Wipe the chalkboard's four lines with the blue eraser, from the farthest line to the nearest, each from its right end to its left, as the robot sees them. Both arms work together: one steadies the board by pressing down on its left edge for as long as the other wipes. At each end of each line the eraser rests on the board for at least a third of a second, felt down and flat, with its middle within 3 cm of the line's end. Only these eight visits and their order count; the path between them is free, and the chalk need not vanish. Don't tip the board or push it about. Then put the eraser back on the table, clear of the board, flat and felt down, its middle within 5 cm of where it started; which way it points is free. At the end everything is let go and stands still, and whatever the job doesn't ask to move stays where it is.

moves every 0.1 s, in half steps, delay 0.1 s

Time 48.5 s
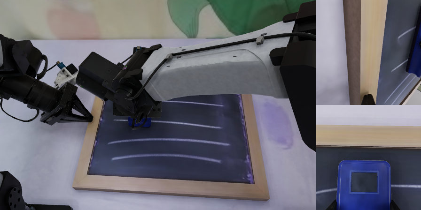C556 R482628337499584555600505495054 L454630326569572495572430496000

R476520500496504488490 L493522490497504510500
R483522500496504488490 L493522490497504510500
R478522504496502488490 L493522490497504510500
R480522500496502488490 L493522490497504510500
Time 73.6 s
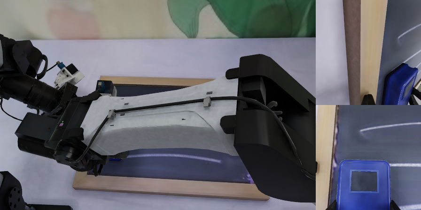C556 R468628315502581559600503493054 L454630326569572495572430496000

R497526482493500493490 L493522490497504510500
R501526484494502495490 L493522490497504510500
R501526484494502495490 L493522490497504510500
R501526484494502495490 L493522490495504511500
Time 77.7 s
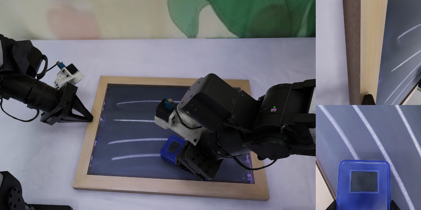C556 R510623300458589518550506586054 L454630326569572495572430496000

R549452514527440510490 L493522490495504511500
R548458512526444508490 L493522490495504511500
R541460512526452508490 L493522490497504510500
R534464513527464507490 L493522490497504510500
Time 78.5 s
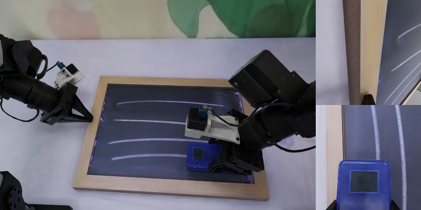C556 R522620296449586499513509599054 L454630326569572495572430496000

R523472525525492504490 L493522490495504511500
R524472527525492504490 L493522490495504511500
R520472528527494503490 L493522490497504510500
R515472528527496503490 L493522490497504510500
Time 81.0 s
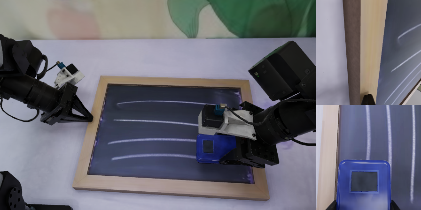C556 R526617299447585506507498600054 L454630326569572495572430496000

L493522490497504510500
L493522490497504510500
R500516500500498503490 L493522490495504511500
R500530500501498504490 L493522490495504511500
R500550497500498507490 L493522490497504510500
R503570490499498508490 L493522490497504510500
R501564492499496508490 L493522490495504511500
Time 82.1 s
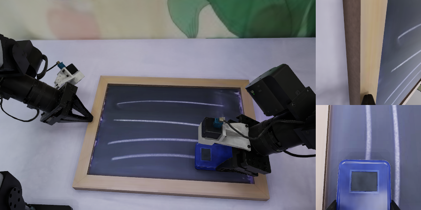C556 R526628300444583506509498600054 L454630326569572495572430496000

R507532493501494504490 L493522490495504511500
R510536490 L493522490495504511500
R513540488 L491522491497504510500
R515538487501496494490 L493522490497504510500
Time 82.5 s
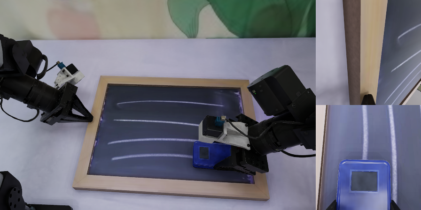C556 R526628301440580507509498600054 L454630326569572495572430496000

R517534486501496492490 L493522490495504511500
R517528486501496492490 L493522490495504511500
R516524488500496490490 L493522490497504510500
R513516488500496490490 L493522490497504510500
R511508487500496490490 L493522490495504511500
R503504488500496490490 L493522490497504510500
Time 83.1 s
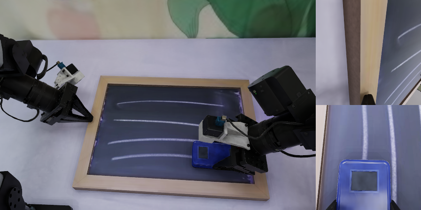C556 R525628301439579507509498600054 L454630326569572495572430496000

R497500490499498491490 L493522490497504510500
R485498496501498494490 L493522490495504511500
R478500501 L493522490495504511500
R465506503 L493522490497504510500
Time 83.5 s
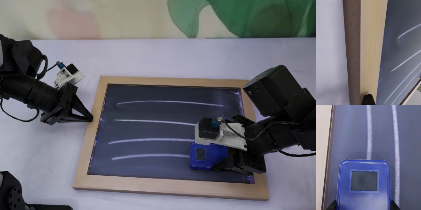C556 R523627300441581505506498600054 L454630326569572495572430496000

R454506508 L493522490497504510500
R439502514 L493522490495504511500
R430500519 L493522490495504511500
R420500519503506500490 L493522490497504510500
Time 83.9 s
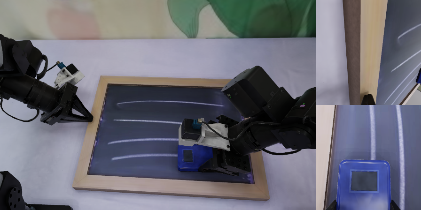C556 R516628300442582503504499600054 L454630326569572495572430496000

R415500519503506500490 L493522490497504510500
R433500516503508500490 L493522490495504511500
R433502514503508500490 L493522490495504511500
R429502511504506499490 L493522490497504510500
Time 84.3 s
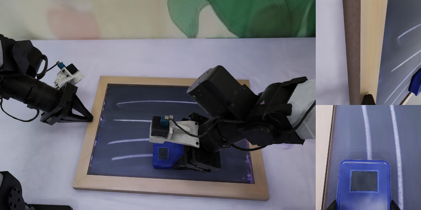C556 R503628301443582503504500600054 L454630326569572495572430496000

R421502510504506499490 L493522490497504510500
R417502508503506500490 L493522490497504510500
R420504509503506500490 L493522490495504511500
R424504508503506500490 L493522490495504511500
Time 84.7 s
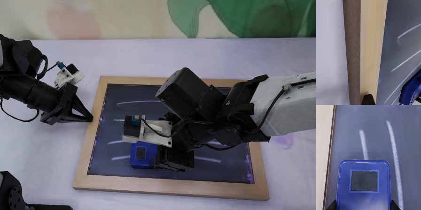C556 R490628302443582503505499600054 L454630326569572495572430496000

R446504507504506499490 L491522491495504511500
R456506504504504499490 L493522490497504510500
R465510503 L491522491497504510500
R465514503 L493522490495504511500
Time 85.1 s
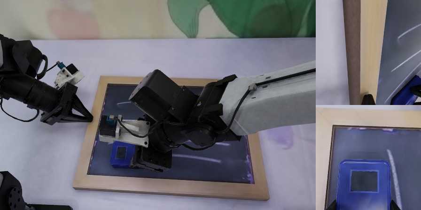C556 R480628302442582504506499600054 L454630326569572495572430496000

R470514502 L493522490497504510500
R474514502 L493522490495504511500
R481516501 L493522490495504511500
R483516500 L493522490495504511500
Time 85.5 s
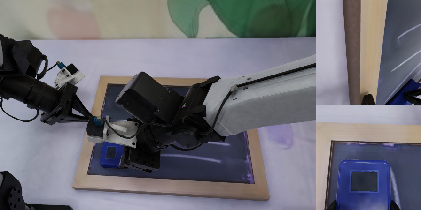C556 R475628302442581504506499600054 L454630326569572495572430496000

R486516501 L493522490497504510500
R484518499 L491522491497504510500
R487518499 L493522490495504511500
R494518499 L493522490495504511500
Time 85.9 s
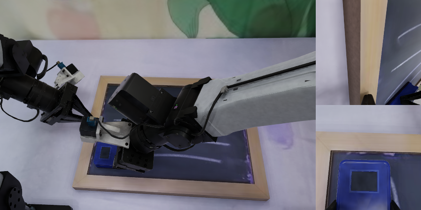C556 R472629302441581505506499600054 L454630326569572495572430496000

R502518499 L493522490497504510500
R504518499 L493522490497504510500
R504518499 L493522490495504511500
R506518501 L493522490495504511500
R506518501 L493522490495504511500
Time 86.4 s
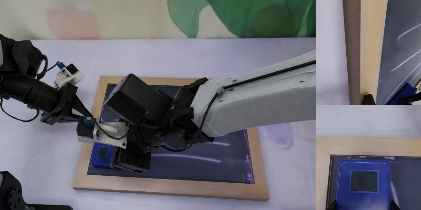C556 R471629302441581505506498600054 L454630326569572495572430496000

R504518499 L491522491497504510500
R506516498 L493522490497504510500
R506516498 L493522490497504510500
R506516498 L493522490495504511500
R509516499 L493522490495504511500
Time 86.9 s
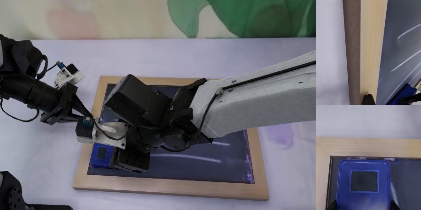C556 R470629302441581506506498600054 L454630326569572495572430496000

R509516499 L493522490497504510500
R509516499 L491522491497504510500
R509506499 L493522490495504511500
R509496499 L493522490495504511500
R512468503 L493522490497504510500
R515442507 L493522490497504510500
R528424525498506497490 L493520490497504510500
R536406543500512503490 L493516490497504510500
R537394555502516506490 L491512491497504510500
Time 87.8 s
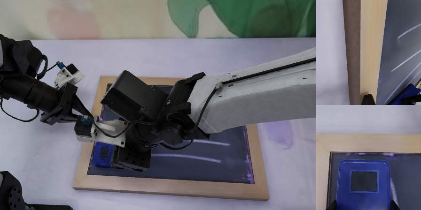C556 R473627303446584506508499600054 L454630326569572495572430496000

R542404568504518509490 L491504491497504510500
R545422573503518510490 L491496491497504510500
R552442576501520509490 L491486494499504508500
R540452555501514509490 L491486494499504508500
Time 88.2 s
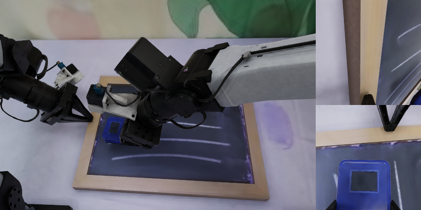C556 R479619314447584512519498598054 L454630326569572495572431496000

R538452549504512509490 L488472494497502507500
R540450555504512509490 L488458497
R548450567505514511490 L487446499501502502500
R541454554504510509490 L494448505
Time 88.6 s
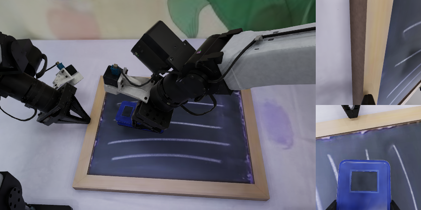C556 R485619323449584517528498596054 L452629325566575492575434498000

R539452554505510511490 L490440507505502494500
R539452554505510511490 L485436506504500492500
R544450564505512511490 L481426508504500492500
R536450553505508511490 L487434507505500494500
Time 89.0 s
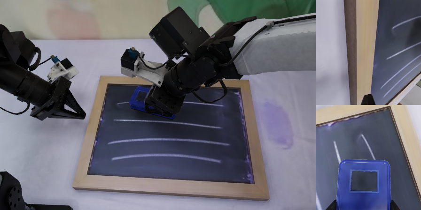C556 R492619333451584522537498593054 L450624325566575492575434497000

R534450554505508511490 L488436501504502492534
R531448557507508513490 L484438499504502492534
R536450567505512514490 L480432502504500492522
R528454556504508512490 L485442503506500491500
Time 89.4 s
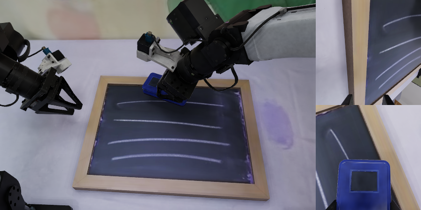C556 R499618342453584527546497589054 L448618326566574492574433497033

R529462558504508509490 L487444502504502492528
R531468557503508508490 L486446498504502492528
R538470566501510509490 L482442503506500491516
R533468553501508509490 L487452502504500492500
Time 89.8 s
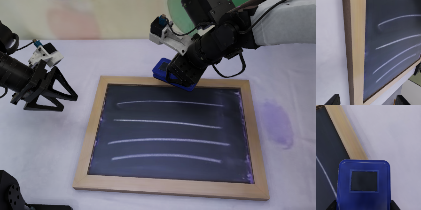C556 R505616352455583532553496585054 L445613327567574493574432496060

R533466555504510509490 L487454499504500492519
R533464555504510509490 L490456500503502493519
R536464567504512509490 L484454502504500492510
R530466555503508508490 L490462503503500493500
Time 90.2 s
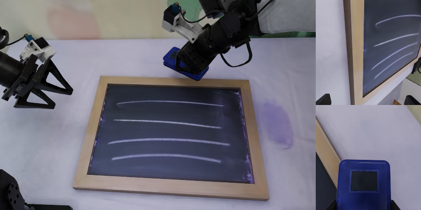C556 R512616361457583536560497580054 L442609327568573494573432496079

R535470556503504508490 L490466500503500493511
R532474551503500508490 L493470500500502493511
R530476552503498508490 L491470501501500494506
R530476548503496508490 L492470503501500494500
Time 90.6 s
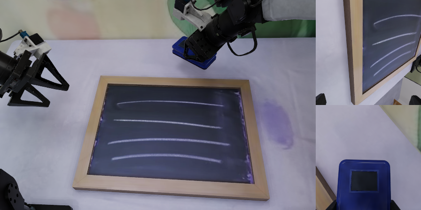C556 R519617372460583539566497575054 L440607328569573494572431495089

R521472532503494508490 L494472499
R512476523503492508490 L496472501501500494505
R504480516503492508490 L496476501501500494505
R504482516504492509490 L497476502
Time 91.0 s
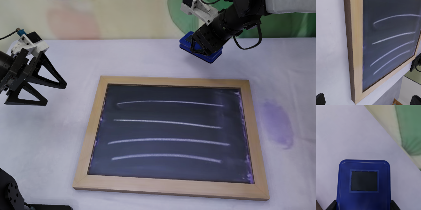C556 R522618377460583539566497575054 L440606327569572493572431495092

R506482515504494509490 L497476502
R506478518506494508490 L497476502504498495500
R502476520507494510490 L497476502504498495500
R501476522507494510490 L497476502
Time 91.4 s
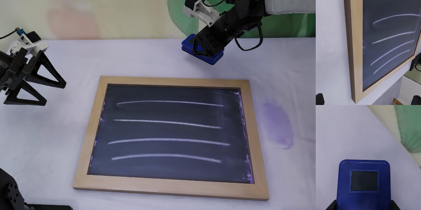C556 R524621378461584537566498575054 L439606328569572493572431495093

R501472522509494509490 L498478501
R500466520510494510490 L503484500
R496462518510494510490 L504488499
R493460515510494510490 L506492501
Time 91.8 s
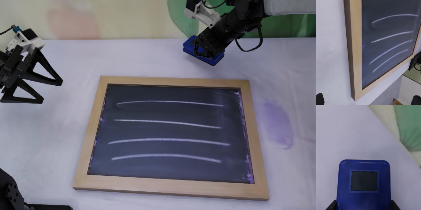C556 R525623379461584537566498575054 L438604327569572493572430495093

R493460515510494510490 L504492502
R494462512510494510490 L502494503
R494462512508494511490 L501496502
R495464511509494509490
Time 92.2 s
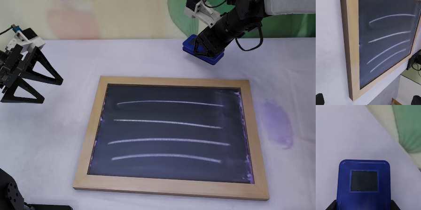C556 R525622379459583537565498576054 L439604327570571494570429495093

R497468510507496507490
R496474505505498504490
R496480501
R497482500
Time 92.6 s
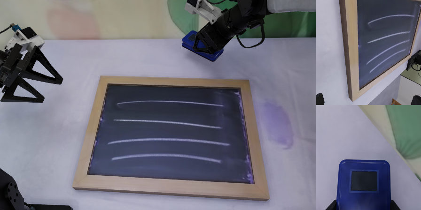C556 R524620381456581538564499577054 L439603328571571494570429495093

R499486498
R500488497
R500494497
hold
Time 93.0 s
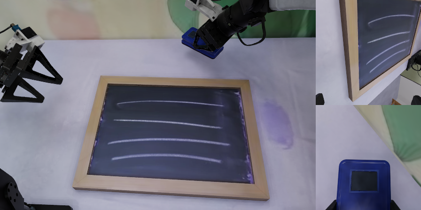C556 R524618381456580539564498577054 L439603328571571494570429495093

R500506497
R503506498
R503506498
R502504499
R502504499
